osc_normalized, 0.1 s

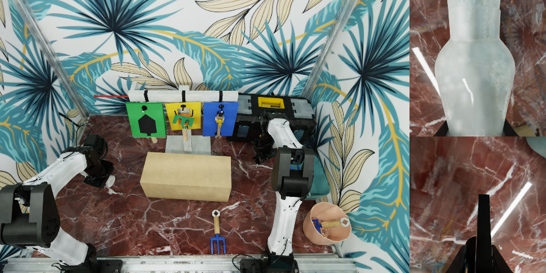R 421 -327 75, -2 0 -100, -90 -44 2, 29. L 312 321 76, 16 7 -98, 95 -30 14, 43. Camera -108 -64 896, 62 -2 -78, 0 -100 2

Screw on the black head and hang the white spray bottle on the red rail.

[-0.042, 0.050, 0.073, -0.024, -0.062, 0.117, 1.00, -0.006, -0.058, 0.047, 0.079, -0.087, -0.150, 1.00]
